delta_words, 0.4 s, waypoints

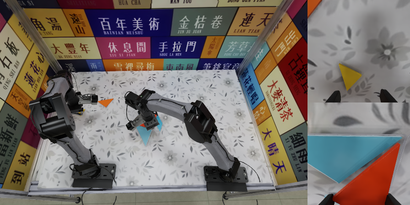R -15 868 386, 8 100 3, -46 1 89, 65. L -385 840 448, 1 100 0, 24 0 -97, 50. Camera 906, 1 86 51, 100 -1 0

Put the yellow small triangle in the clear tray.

R right 4 up 2 away 9 tipaway 1 cw 2 tipright 1 close 6 L left 23 down 12 away 10 ccw 8 tipleft 1 close 1
